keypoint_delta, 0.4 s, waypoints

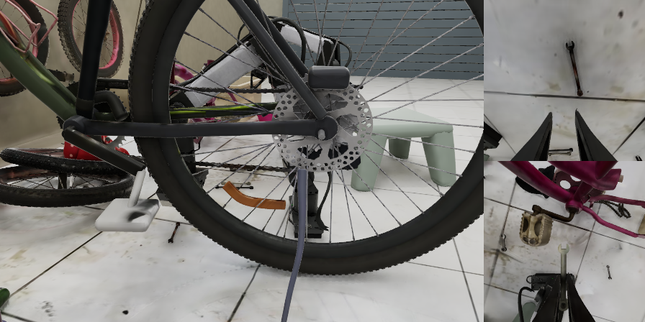R 43 224 1594, -39 92 2, 4 -1 100, 8. L -133 412 894, 4 100 0, -95 4 30, 30. Camera 470, 0 32 95, 100 0 0

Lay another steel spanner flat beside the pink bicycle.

R495487462491496515493496499 L479520473485499490498503514
